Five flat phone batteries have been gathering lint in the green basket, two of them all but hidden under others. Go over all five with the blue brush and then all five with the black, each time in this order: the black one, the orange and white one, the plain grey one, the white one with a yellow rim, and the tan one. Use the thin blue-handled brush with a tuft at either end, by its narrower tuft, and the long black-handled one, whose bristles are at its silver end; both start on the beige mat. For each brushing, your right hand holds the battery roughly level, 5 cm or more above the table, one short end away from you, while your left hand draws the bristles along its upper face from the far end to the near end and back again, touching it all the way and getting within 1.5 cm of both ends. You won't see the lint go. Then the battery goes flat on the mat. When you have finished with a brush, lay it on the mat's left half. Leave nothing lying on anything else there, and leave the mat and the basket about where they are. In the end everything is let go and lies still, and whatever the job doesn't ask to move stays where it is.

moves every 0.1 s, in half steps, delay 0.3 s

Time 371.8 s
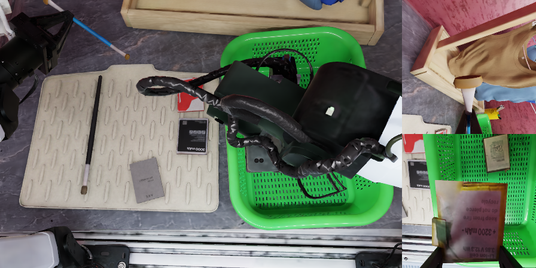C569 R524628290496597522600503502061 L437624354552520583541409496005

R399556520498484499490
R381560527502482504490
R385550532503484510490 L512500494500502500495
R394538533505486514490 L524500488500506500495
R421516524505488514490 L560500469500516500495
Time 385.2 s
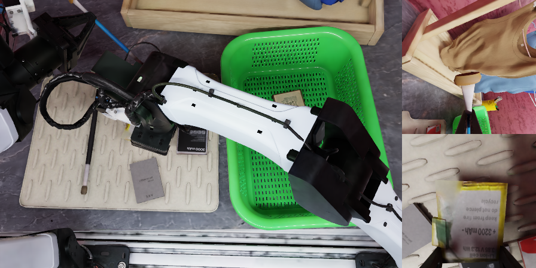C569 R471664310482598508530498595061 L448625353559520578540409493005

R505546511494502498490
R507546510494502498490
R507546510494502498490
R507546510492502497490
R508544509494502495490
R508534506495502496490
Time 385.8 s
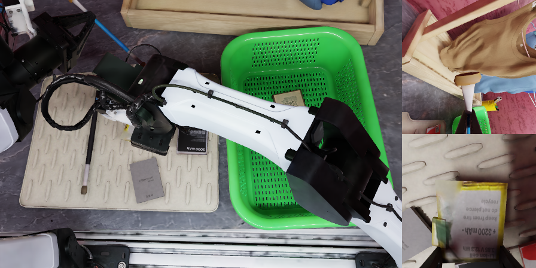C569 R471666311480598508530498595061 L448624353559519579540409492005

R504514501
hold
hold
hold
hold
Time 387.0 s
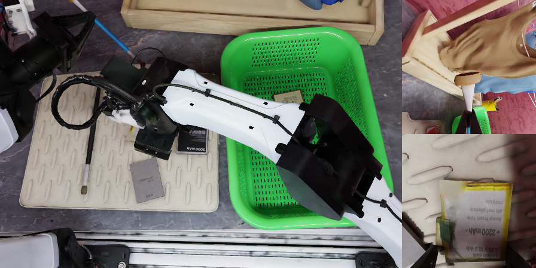C569 R472671311482598504530502595075 L448625353559519578540409492005

R502498504
R502486504
R500474503
R505440504
R509408504
R532376504502506501500
R559362501498512499500
R597360499498524496500
R610348502502534501500
R628364502505550504500
R639394500505564504500
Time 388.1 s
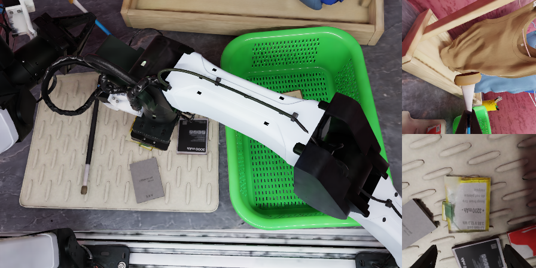C569 R475658313482598506533501594075 L448625352559520578540409492005

R638434502502576504500
R626460508504582505500
R617476514507584508500
R611482517510586510500
R617498519513584509500
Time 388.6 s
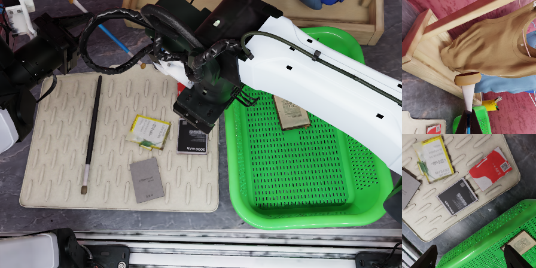C569 R498640313485598512559499581075 L448625352559520578540409492005

R621510522513582509500
R611538522513566509500
R596560521513550509500
R567568520513532509500
R543562522514520508500
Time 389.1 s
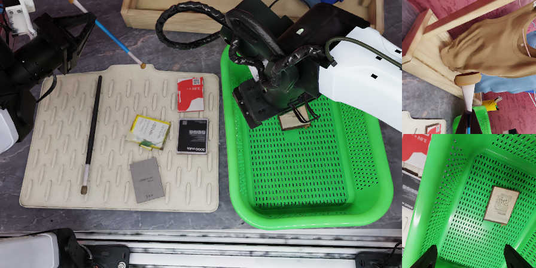C569 R527644315495598519593497537075 L448625352559520578540409492005

R513536527516510509500
R495516526516506509500
R489496525514504508500
R491490518511504505500
R497488510508502503500
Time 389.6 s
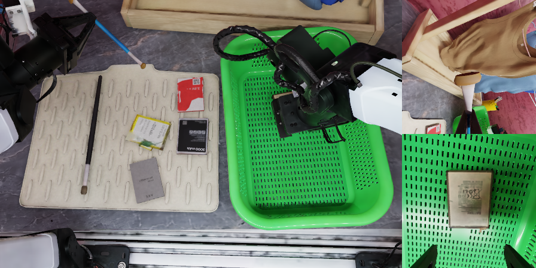C569 R541661315499598520598497520075 L448625352559520578540409492005

R501490506
R503490502
R503490502
R503490502
R502490501
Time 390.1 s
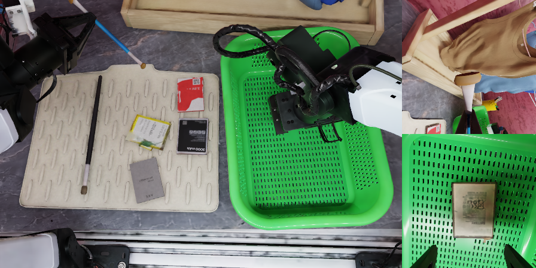C569 R539661317496597524598499519075 L448625352559520578540409492005

R502490501
R502492501
R501496498
hold
hold
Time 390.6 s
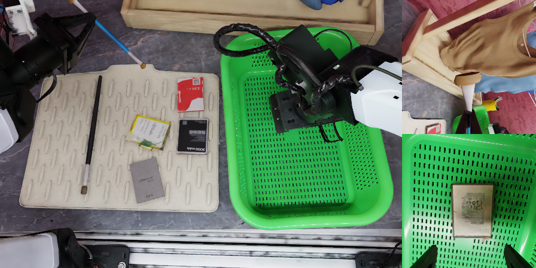C569 R539660317496597526598499519075 L448625352559520578540409492005

hold
R501510498
R503520500
R503540500
R502556504
R497556508
R495552511
R492542511
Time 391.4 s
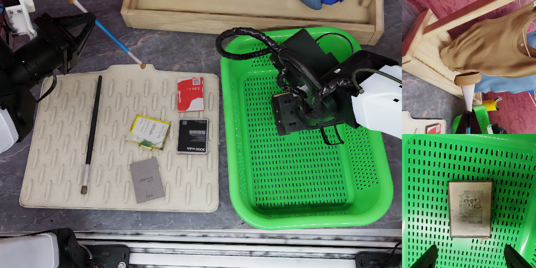C569 R540663316496597525598499518075 L448625352559520578540409492005

R493536510
R494530508
R495528506
R498524503
R499522502
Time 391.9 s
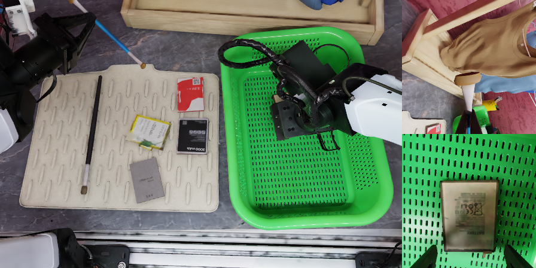C569 R540669317496596526598499518075 L448625352559520578540409492005

R499520502
R499520502
R499520502
R498516499
R498508499
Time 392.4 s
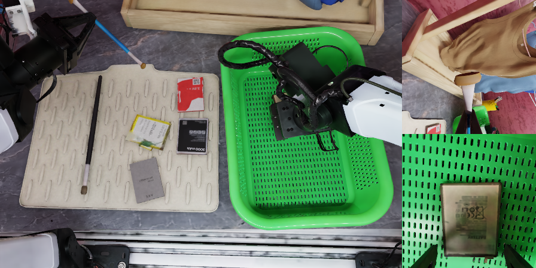C569 R540670317495596527598500518075 L448625352559520578540409492005

hold
hold
hold
hold
hold
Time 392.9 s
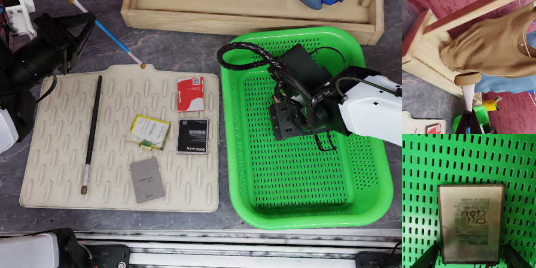C569 R540671318496596526598499518075 L448625352559520578540409492005

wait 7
R501502498497500500474
R501502498497500500474
R502502497498500499486
R504502498498500499490
R504502498498500499490
R504502498498500499490
R502502497
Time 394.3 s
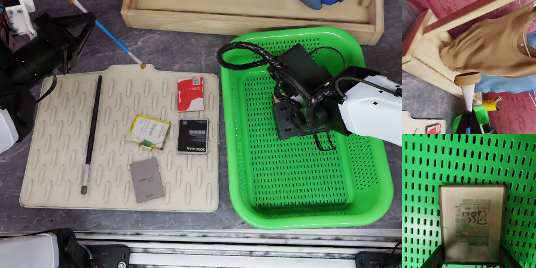C569 R540672318495596526598500518060 L448625352559520578540409492005

R502502497
R502488497
R502476497
R498438496
R490402497
R466362492
R442330492510502507490
R414326479511502508490
R406340466509504504490
R397380451504508501490
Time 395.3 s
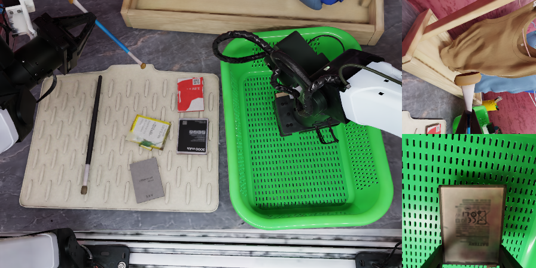C569 R539662316499598521598497519060 L448625352559520578540409492005

R390418444501512498490
R382462441501514496490 L511498495500504500496
R378482443502516497490 L520498490500506500496
R393494456504518501490 L549498474500514500496
R408500470508518503490 L575498458500520500496
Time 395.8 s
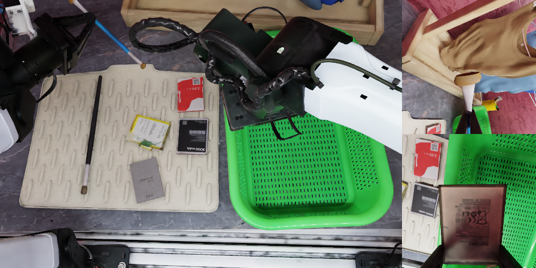C569 R514639309495597524597500522060 L448625352559520578540409492005

R443500486509516504490 L605500445499528502496
R466498500511514505490 L615502441497532500496
R482484507511510508490 L600508452497528500496
R486476512511508508490 L583514462497524500496
R486474512511506508490 L554522477497514500496
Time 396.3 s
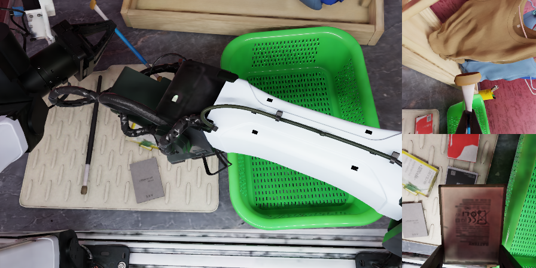C569 R495644299500598521598496520060 L458624347566519573539409488005

R486474512511504508490 L538524486497510500496
R486474512511504508490 L521524495
R486474512511504508490 L513522502
R487474511508502509490 L508520506
R487478508507502508490 L508516506
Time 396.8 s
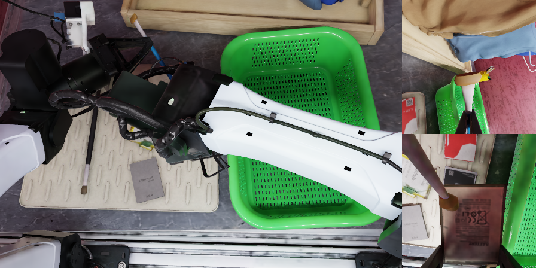C569 R495645299501598522599495516060 L474626338578520560537409482005

R492484504505500506490 L505512506
R496488499 L505510506
R500492497 L502510507
R502492497 L502510507
R504492498 L502510507
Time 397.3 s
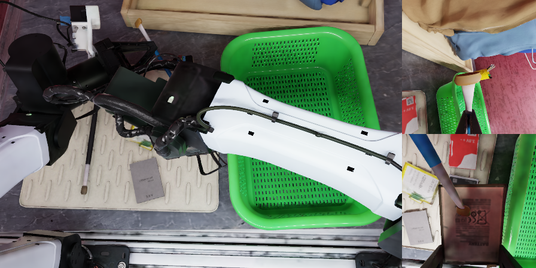C569 R493643301499597526599497514060 L475628338579520559537409482005

R504494498 L502510507
R504494498 L504508505
R504496498 L502504504
hold
hold
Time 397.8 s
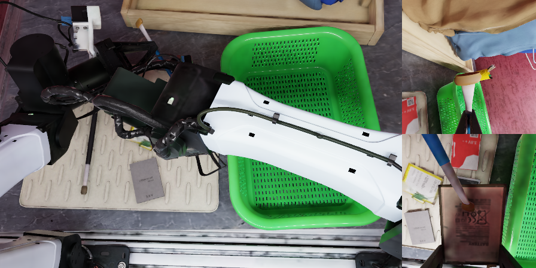C569 R493642301498596526599498514060 L475629339578520559537409482005

hold
hold
hold
hold
L503506502
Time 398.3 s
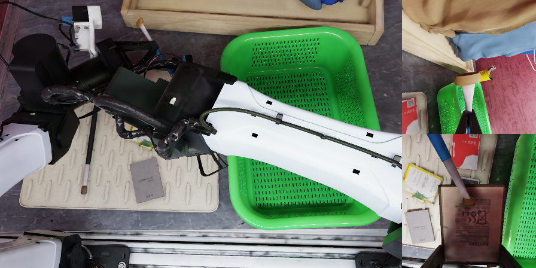C569 R493642301498596526599498514060 L476629339578520560537409482005

L507510508
L509506512
L509502512
R496498502 L504496508
R493496502 L501494508
R493496502 L501494508
R493496502 L501494508
R493496502 L501494508
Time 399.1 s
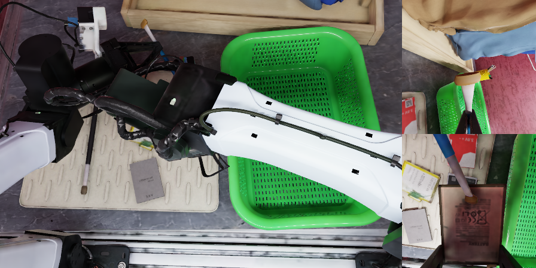C569 R494643300499597526599497514060 L477631340579520558536408483005

R493496502 L500494507
R496496502 L499496504
hold
hold
hold
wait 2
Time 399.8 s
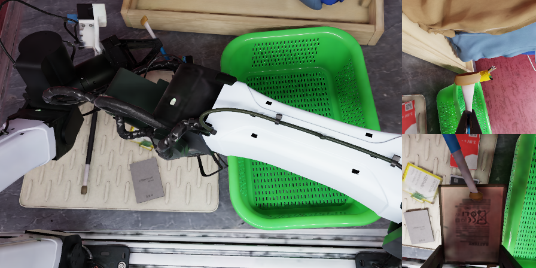C569 R493643300498596526599498514060 L477630341578520559537409482005

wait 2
L503506490
L503512480
L507510460
L510508443
R498498506 L511506431
R498500506 L512506429
R498500506 L509508437
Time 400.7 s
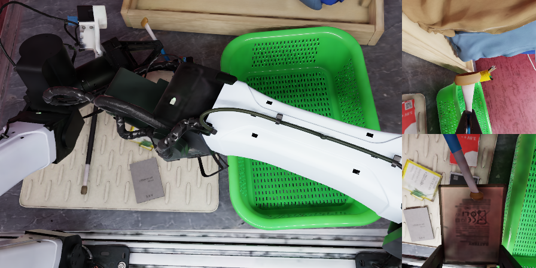C569 R494643300498597524599498514060 L478630338578520560537409482005

R499502504 L507512443
L505512456
R503504500 L502514464
R503504500 L502514474
R504504498 L500514480
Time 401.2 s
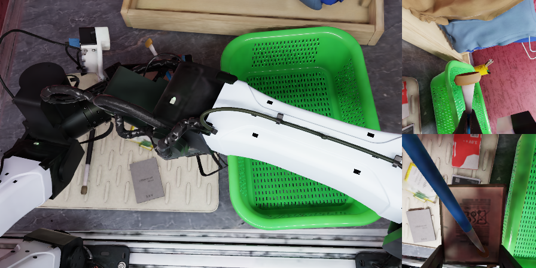C569 R493642300497597526599499514060 L480628327578519559537409479005

R504504498 L499514484
R502504497 L499514487
R502504497 L498514489
R504504498 L498514489
R504504498 L499514487
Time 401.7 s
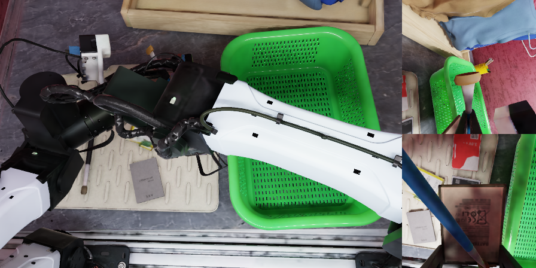C569 R493642301497596527599499514060 L481628324578519560538410480005

R502504497 L500514490
R502504497 L500512493
R502504497 L501510496
R503504500 L501510496
L500508497
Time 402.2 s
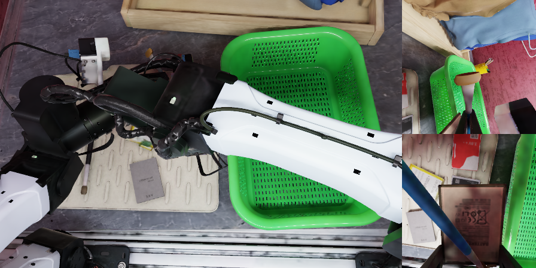C569 R493642301497596527599499514060 L481629323578519560537409481005

L500506497
L501506498
L501504498
L501504498
L500504500
L500504500
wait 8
L499500502
L499498504
L496498512
L496500519
L494498538
L489496556
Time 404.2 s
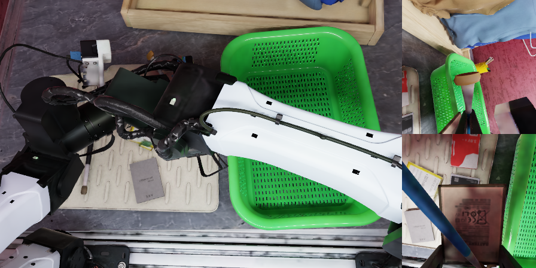C569 R493642300498597526599498514060 L481630323578520559537409482005

L483494574506496502496
L475490588510490503496
L471488593515488503496
R498498496 L469486596516486505496
R498498496 L469484599516484505495
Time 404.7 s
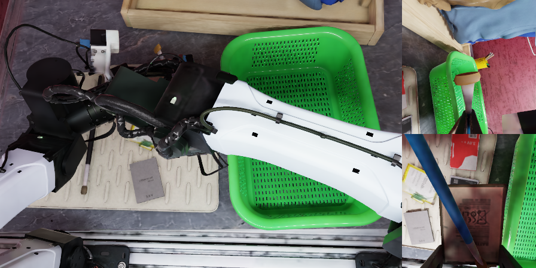C569 R493642301498596526599498514060 L482632328583522552534407485005

R498498496 L469482604516484505495
R498498493 L434464603520472507495
R496498495 L407452593518464506495
R492496487 L387458573513458512496
R491498478 L387464563508458516495
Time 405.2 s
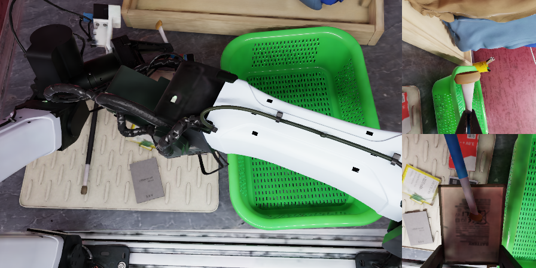C569 R494643301499596526599498514060 L481633341584522550533407486005

R487500451500504500490 L391484557500464534496
R483500428498508499490 L393502555495466551496
R482502417500510497490 L392518539487474565496
R480506419500512497490 L390538521477478572496
R490538443501514498490 L389552495466486574496
